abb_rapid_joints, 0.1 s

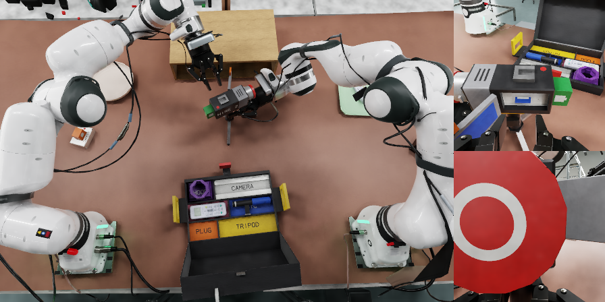R joints 17 53 13 -95 81 101 -147, 427 2 110, -45 89 -6, 89 45 0, 27. L joints -15 62 -28 -49 -22 78 118, 485 56 208, -74 -37 -57, -45 89 1, 37. Camera -57 17 1048, 33 0 -94, -2 -100 0
T_ROB_R: MoveAbsJ [16.7,53.4,12.6,-95.4,81.0,100.5,-147.2], vmax, fine, tool0;
T_ROB_R: g_MoveTo 27.1;
T_ROB_L: MoveAbsJ [-15.2,62.3,-27.8,-48.5,-21.8,78.0,118.1], vmax, fine, tool0;
T_ROB_L: g_MoveTo 37.4;

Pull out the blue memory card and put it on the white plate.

T_ROB_R: g_MoveTo 0.3;
T_ROB_L: MoveAbsJ [-15.4,60.8,-27.8,-52.9,-21.4,80.6,119.4], vmax, fine, tool0;
T_ROB_L: g_MoveTo 37.1;
